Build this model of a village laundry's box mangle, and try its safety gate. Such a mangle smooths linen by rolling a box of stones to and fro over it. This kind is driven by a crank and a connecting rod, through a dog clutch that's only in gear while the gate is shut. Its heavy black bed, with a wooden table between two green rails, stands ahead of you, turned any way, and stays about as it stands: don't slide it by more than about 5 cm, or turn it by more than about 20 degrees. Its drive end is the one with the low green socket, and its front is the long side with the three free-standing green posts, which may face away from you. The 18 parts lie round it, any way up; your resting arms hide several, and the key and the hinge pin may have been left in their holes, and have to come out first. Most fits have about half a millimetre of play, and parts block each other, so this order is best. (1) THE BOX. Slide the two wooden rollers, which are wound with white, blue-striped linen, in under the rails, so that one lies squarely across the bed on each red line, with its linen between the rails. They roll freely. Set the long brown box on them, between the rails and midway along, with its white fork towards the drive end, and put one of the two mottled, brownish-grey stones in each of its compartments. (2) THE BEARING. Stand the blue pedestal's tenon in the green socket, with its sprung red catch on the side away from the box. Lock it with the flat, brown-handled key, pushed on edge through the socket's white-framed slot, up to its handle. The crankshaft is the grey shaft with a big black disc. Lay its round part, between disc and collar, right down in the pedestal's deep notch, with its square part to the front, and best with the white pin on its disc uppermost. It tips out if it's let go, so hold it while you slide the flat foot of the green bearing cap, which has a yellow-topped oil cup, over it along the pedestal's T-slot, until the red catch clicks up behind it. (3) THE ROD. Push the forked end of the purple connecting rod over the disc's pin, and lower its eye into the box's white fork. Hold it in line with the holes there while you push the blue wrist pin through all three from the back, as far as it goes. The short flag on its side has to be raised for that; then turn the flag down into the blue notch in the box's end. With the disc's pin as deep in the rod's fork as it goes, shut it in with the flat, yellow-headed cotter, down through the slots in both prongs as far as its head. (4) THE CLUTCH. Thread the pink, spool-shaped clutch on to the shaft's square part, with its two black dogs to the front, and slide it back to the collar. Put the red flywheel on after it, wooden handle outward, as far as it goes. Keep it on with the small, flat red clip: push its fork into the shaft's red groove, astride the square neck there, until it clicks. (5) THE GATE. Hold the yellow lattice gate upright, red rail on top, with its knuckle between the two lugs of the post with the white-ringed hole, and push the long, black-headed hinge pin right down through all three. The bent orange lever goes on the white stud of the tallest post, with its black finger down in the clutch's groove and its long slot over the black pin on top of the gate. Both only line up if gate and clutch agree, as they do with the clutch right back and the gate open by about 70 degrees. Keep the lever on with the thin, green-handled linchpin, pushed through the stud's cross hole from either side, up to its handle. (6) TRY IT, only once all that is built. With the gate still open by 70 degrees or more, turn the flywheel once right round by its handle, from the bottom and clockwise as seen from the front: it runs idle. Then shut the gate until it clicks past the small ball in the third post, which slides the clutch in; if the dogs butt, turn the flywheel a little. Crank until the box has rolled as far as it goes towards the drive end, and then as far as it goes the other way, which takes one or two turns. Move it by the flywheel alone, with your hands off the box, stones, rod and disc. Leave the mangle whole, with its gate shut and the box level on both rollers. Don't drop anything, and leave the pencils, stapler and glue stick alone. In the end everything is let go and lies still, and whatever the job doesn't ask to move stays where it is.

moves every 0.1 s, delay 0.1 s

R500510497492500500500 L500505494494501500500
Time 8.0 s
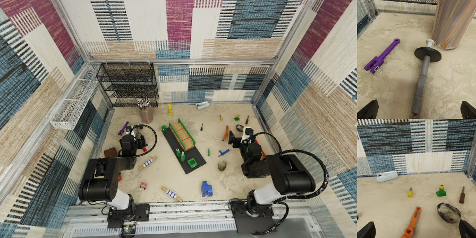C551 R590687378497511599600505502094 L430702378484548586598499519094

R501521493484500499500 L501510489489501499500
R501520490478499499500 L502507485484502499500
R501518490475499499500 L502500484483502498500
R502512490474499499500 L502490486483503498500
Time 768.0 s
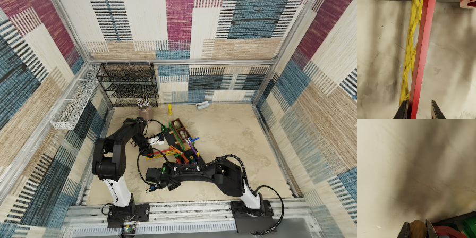C551 R491715322510594532456475586019 L460704347534591477535465413027

R494506515
R495504513
R495503513
R496503512
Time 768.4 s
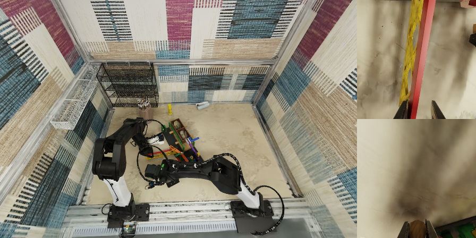C551 R489716326510594532457475587019 L460704347534591477535465413027

R496501511
R496500509
R496499509500500498500
R498499506
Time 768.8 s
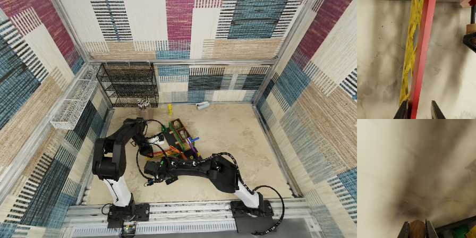C551 R488716329509594532457474587019 L460704347534591477535465413027

R499500503
hold
hold
hold
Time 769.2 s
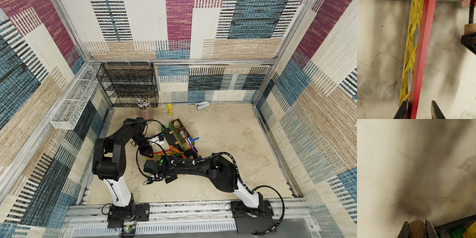C551 R487716329509594532457474587019 L460704347534591477535465413027

L497500505499502500500
L495500509499504500500
L494500515499509500500
L492503516497513500500
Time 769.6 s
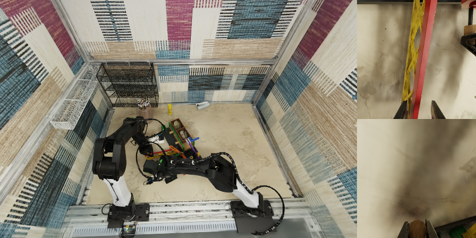C551 R487716329511594532457476587019 L460702350534591479532467411027

L492506516496517502500
L492506516496520503500
L493506518499521505500
L494506520501521506500
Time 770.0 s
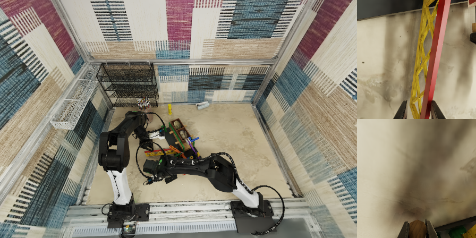C551 R487716329511594532456476587019 L459703357532592476521468407027

L498506521503520507500
L500507522505519508500
L502508522507518509500
L503508521508517509500
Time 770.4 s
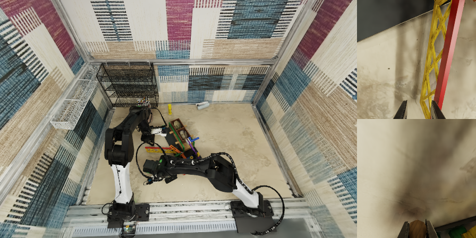C551 R487716329511594532456476587019 L460702366524595479505477403027

L504508523509517508500
L506509526510517507500
L507509528511517506500
L509510529512517505500
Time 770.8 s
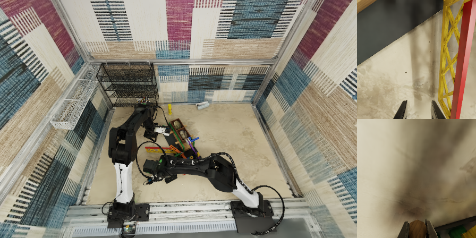C551 R487716329511594532456476587019 L464701373515598487489489401027

L511509529512517505500
L513509529513517504500
L514510528514517503500
L515511527514517502500
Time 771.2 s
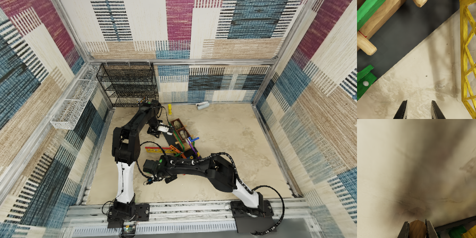C551 R487716329511594532456476587019 L468701380513599498474501404027

L516511526514517502500
L517511524513516501500
L511512518509512502500
L510513514507511502500
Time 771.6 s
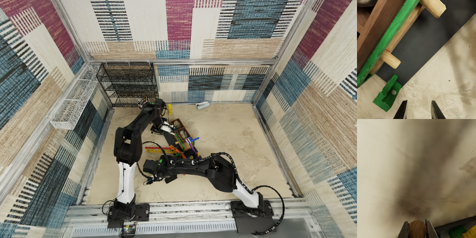C551 R487716329511594532456475587019 L474700386515598509460514409027

L509513511506510502500
L507514508505508502500
L507514507504508502500
L507513507504507501500
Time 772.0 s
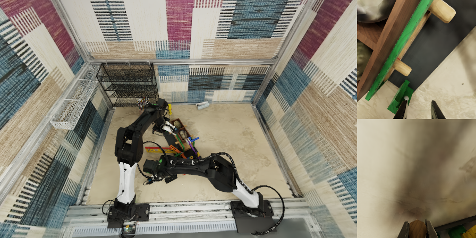C551 R487716329511594532456475587019 L477702388516598512453519413027

L505510507503506501500
L506510506503506501500
L507510506503507501500
L507510505503506500500
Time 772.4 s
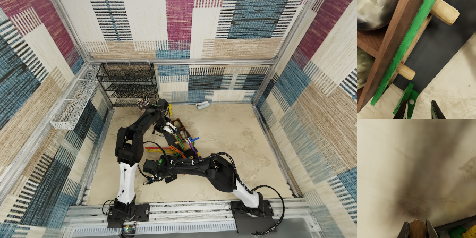C551 R487716329511594532456475587019 L478702389517597514449521417027

L507511505502506500500
L507512504502506500500
L506510503501505500500
L505510503501503500500
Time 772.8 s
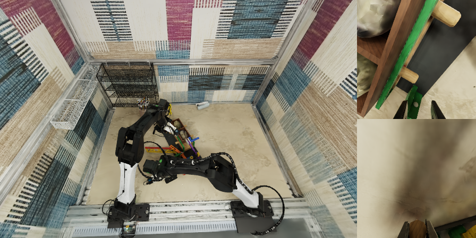C551 R487716329511594532456475587019 L480702390518597516446523419027

L504510502
L503511502
L502510501
L502510501
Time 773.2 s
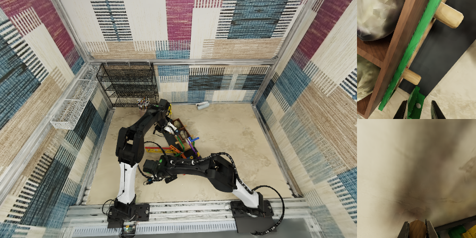C551 R487716329511594532456475587019 L480702390519597517445524420027

L502509501
L501508501
L500507500
L500506499
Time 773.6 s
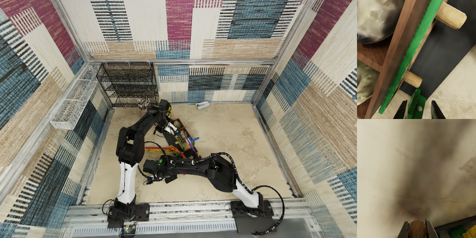C551 R487716329511594532456475587019 L481704391519597517444524421027

L500503499
hold
hold
hold
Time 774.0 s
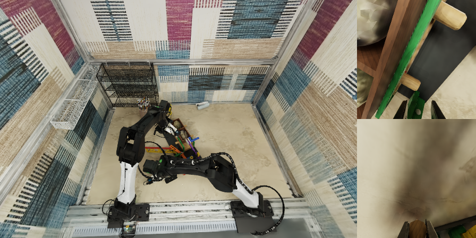C551 R487716329511594532456475587019 L481704390518597516444524420027

L491493490495496499473
L483485480491491497473
L481482476490490497490
L471470468489484495500
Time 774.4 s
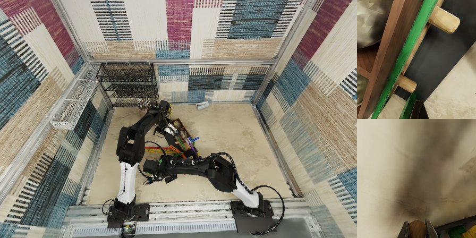C551 R487716329511594532456475587019 L479705387519598510447519417000

L465456463490481493500
L464452460491478491500
L466456461492477491500
L478471470493483493500
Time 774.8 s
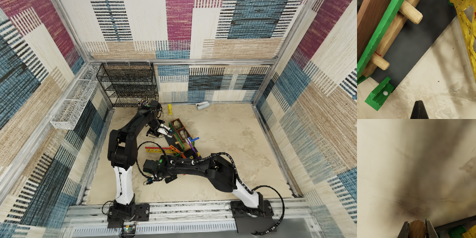C551 R487716329511594532456475587019 L468696377524597506464514408000

L480487468492483493500
L480497466492482492500
L483496472495485494500
L485495479498486494500
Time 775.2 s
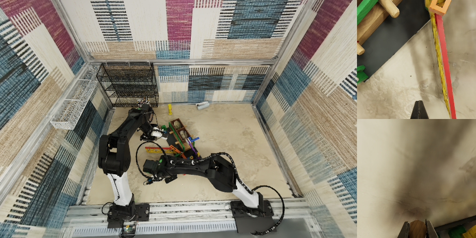C551 R487716329511594532456475587019 L461697365528596498480504402000

L489497484501488494500
L488504480499488495500
L489502485499489496500
L493499492501492497500
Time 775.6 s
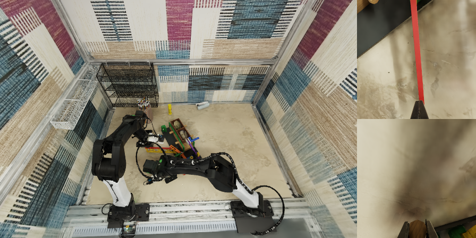C551 R487716329511594532456475587019 L458701358531595496489500401000

L495498495502493497500
L495500494502494498500
L494501493501495499500
L494503493499496500500
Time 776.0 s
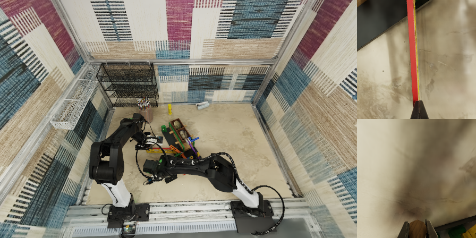C551 R487716329511594532456475587019 L458702357534594500493502400000

L493505492498496501500
L493507490496496501500
L493509488496497502500
L492511487495497503500
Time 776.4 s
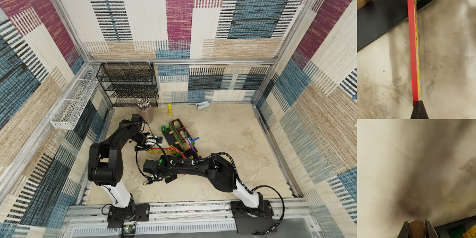C551 R487716329511594532456475587019 L458702357536593501494503400000

L492511488495497503500
L492510488494497503500
L492510488494497503500
L492510488494497504500
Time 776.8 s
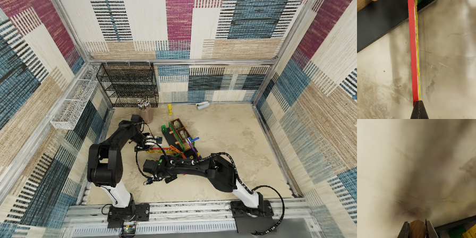C551 R487716329511594532456475587019 L458702357537593502495504400000

L492510488494497504500
L492510488494497504500
L492510488494497504500
L492510488494497504500
L492510488494498504500
L492510488494498504500
L492510488494498504500
L492510488494498504500
L492510488494498504500
L493511491493497504500
L493511495493497504500
L494511501493498504500
L495511505492498504500
L495511508492498504500
L495511509493498504500
L495511509493498504500
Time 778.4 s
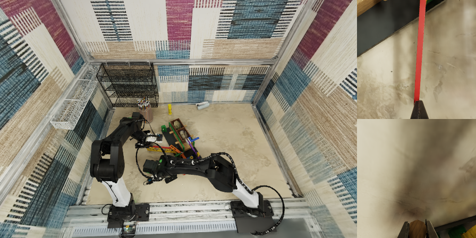C551 R487716329511594532456475587019 L458702363537593501495503400000

L495511507494497504500
L494511505494497505500
L494512502494498505500
L494512503494498505500
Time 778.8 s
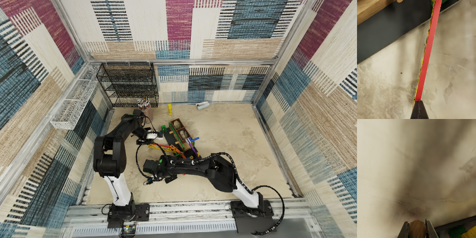C551 R487716329511594532456475587019 L459702367538592500495503400000

L494512503495498505500
L494512503495498506500
L493512502495498506500
L492512500495498506500
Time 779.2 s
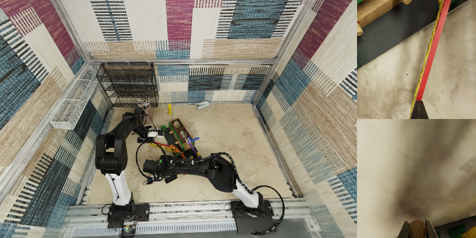C551 R487716329511594532456475587019 L460702370539592501495503400000

L492512497495498506500
L491512495495498506500
L491512495495498506500
L491512495495498506500
L491512495495498506500
L492511495495498505500
L492511495495498505500
L492511495495498505500
L492511495496498505500
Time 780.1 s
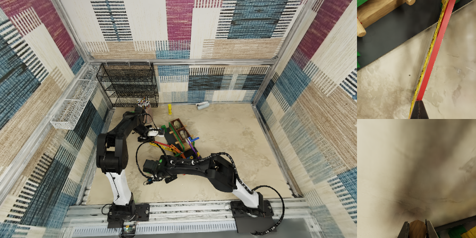C551 R487716329511594532456475587019 L460702370539592500496502400000

L492511495496498505500
L492511495496498505500
L492511495496498505500
L494505495496499504500
L496500494496499503500
L496495495497500502500
L497490497
L494491495499500503500
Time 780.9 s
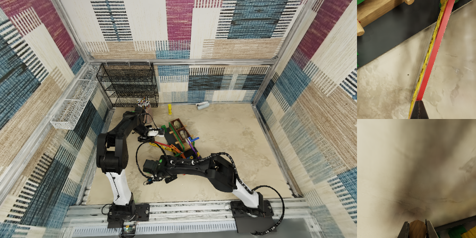C551 R487716329511594532456475587019 L460702369538593498496500400000

L491491493499499503500
L490491491500499503500
L490491491500499503500
L490491489500499504500
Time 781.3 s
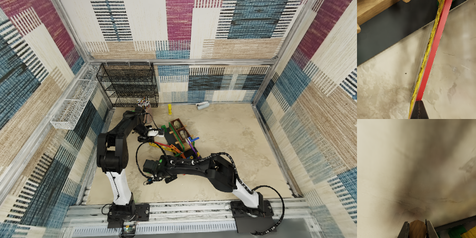C551 R487716329511594532456475587019 L460702368537593497496499400000

L489490487500499504500
L488490486500499504500
L488490488500499503500
L489490491500499503500
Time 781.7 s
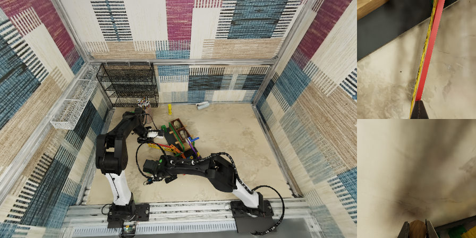C551 R487716329511594532456475587019 L459702366535594496496497400000

L491490494
L491490495
L491490495
L492490496
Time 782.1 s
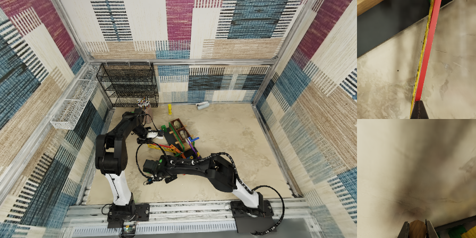C551 R487716329511594532456475587019 L458701365534594495496497400000

L494490496
L498491498
L501493499
L502497500
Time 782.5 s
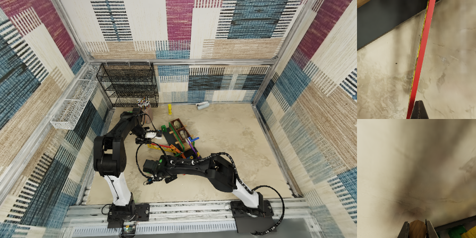C551 R487716329511594532456475587019 L456699364532595497497498400000

L502499500
L502500501
L502500501
L502500501
L502500501
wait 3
L501500496
L500501491501500499500
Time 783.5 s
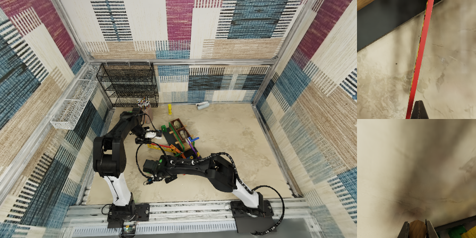C551 R487716329511594532456475587019 L456699364533594496497497400000

L500501488
L499498490503500499500
L499500499504500499500
L500505504504500499500
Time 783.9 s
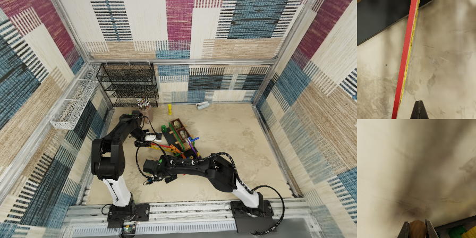C551 R487716329511594532456475587019 L456699359533594496497497400000

L500506506503500499500
L501508505
L501509505
L501510504
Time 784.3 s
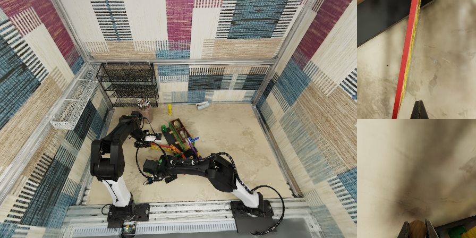C551 R487716329511594532456475587019 L456701360534594497497498400000

L501511503
L501512502500500500500
L501512501
L501510502
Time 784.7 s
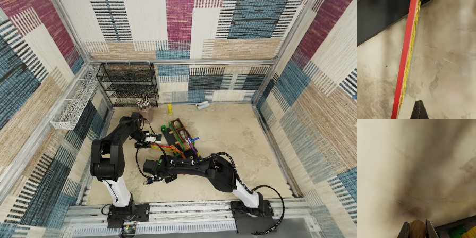C551 R487716329511594532456475587019 L456703360534594498497499400000

L501508502
L501507502
L501507501
L501507501
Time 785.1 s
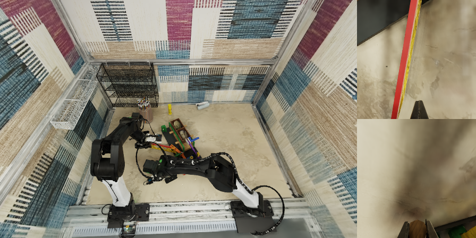C551 R487716329511594532456475587019 L456703360534594498497500400000

L501507501
L501506500
L501503500
hold
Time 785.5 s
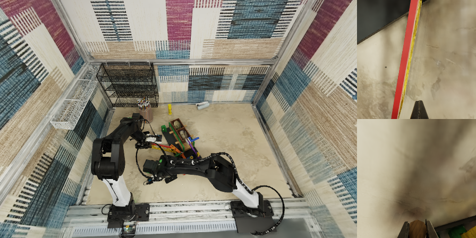C551 R487716329511594532456475587019 L456705360534594498497499400000

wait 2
L501500505
L502500509499500501500
L503499514
L504496519
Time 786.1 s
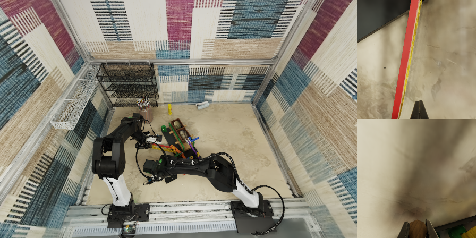C551 R487716329511594532456475587019 L456706362534594497496498400000

L505494520
L505495520499499500500
L507496521
L508496522
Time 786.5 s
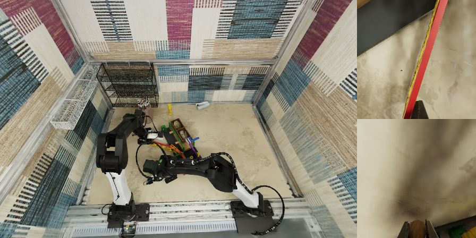C551 R487716329511594532456475587019 L458706370534594498496499400000

L511495521
L513495521
L514495519
L515496518497498501500
